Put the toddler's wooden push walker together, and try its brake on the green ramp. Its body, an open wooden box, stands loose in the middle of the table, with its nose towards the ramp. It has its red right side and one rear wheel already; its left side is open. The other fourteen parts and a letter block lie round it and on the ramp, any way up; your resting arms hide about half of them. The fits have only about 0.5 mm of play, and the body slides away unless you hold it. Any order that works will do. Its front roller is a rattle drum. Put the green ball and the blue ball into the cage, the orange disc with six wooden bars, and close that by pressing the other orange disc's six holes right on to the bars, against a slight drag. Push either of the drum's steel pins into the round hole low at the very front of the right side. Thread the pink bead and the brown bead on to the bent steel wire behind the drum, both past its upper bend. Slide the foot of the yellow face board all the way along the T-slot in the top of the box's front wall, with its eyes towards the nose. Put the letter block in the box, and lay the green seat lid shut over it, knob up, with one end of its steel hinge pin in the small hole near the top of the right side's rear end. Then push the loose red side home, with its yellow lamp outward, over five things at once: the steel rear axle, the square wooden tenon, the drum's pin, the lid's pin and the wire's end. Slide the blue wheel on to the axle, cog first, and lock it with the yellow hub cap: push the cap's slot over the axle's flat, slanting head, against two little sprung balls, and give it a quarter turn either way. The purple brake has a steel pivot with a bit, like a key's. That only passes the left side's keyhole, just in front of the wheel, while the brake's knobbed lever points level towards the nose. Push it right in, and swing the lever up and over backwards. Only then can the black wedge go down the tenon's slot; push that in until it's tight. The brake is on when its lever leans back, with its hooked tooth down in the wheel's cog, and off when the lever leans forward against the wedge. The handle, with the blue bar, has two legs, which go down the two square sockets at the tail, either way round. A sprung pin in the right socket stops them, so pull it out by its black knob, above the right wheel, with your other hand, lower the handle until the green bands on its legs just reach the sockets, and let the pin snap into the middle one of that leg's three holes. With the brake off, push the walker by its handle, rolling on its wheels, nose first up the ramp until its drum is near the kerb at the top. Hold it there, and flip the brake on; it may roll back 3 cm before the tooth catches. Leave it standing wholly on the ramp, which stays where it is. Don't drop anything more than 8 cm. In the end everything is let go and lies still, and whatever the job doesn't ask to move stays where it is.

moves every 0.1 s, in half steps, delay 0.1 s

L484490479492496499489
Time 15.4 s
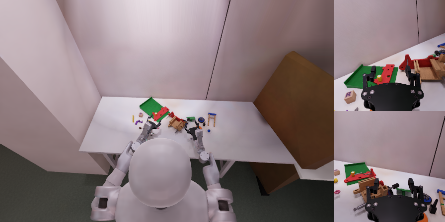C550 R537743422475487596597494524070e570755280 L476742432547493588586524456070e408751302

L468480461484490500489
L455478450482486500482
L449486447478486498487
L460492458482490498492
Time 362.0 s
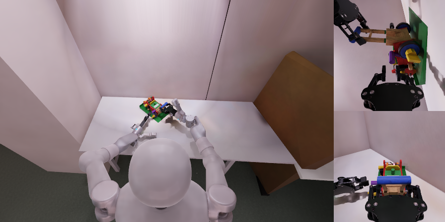C550 R486740460427512567568500574057e558722340 L461755454548490587475594524023e398716339

R500500500500502500514 L493494487
R500500500500502500513 L485490473
R502500498502500502510 L481486468
R504496498 L481482468
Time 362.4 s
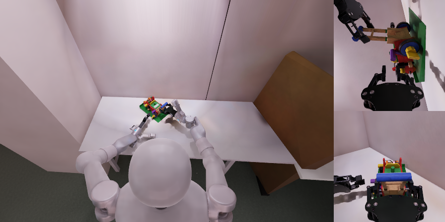C550 R486742460428513568568500573069e559723340 L459754450548491587475594524023e394714337

R511502491 L483484470
R517502486 L483484472
R522502482 L490490483
R524502480 L496494496
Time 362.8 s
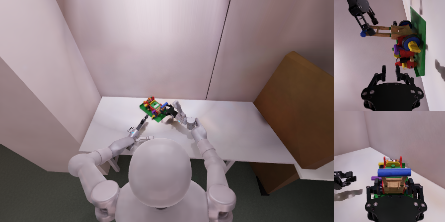C550 R488743458427512568568500573070e562725338 L456752444548491587475594524023e388712333

R532502475
R533502473
R530504477
R519500484
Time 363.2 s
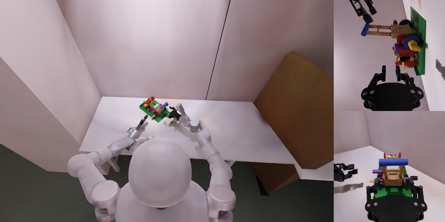C550 R494745452427512568568500573070e569728333 L456752444548491587475594524023e388711333

R515498486
R515496488
R515498490
R513496491
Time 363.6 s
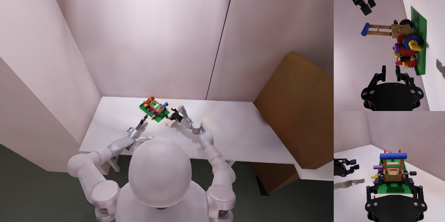C550 R497746449427512568568500573070e573730330 L456751444548491587475594524023e388711333

R511496491
R511496493
R511496493
R508492495
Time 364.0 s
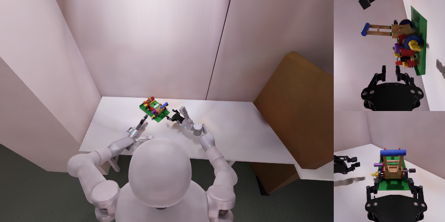C550 R499747447427512568568500573070e575731328 L456751444548491587475594524023e388711333

R504492500
R500490502
R500492502
R500492502
R500492502
R500492500
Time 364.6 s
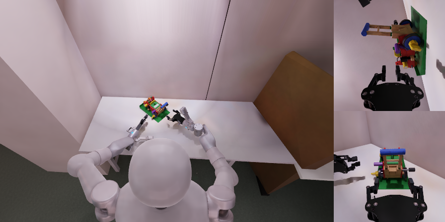C550 R500747447427512568568500573070e576731328 L456751444548491587475594524023e388711333

R500494500
hold
hold
hold
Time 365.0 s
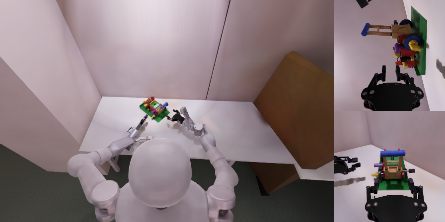C550 R500746447427511568568500573070e576731328 L456751444548491587475594524023e388711333

hold
hold
hold
hold
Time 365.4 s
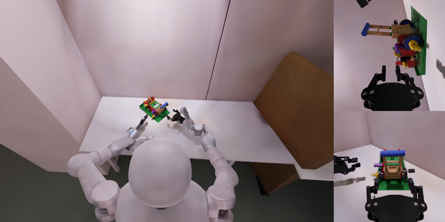C550 R500746447427511568568500573070e576731328 L456751444548491587475594524023e388711333

hold
hold
hold
hold
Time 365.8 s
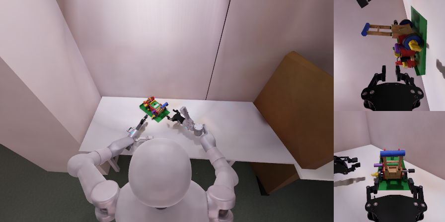C550 R500746447427511568568500573070e576731328 L456751444548491587475594524023e388711333

hold
hold
hold
hold
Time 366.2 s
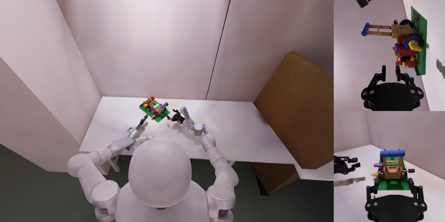C550 R500746447427511568568500573070e576731328 L456751444548491587475594524023e388711333

done
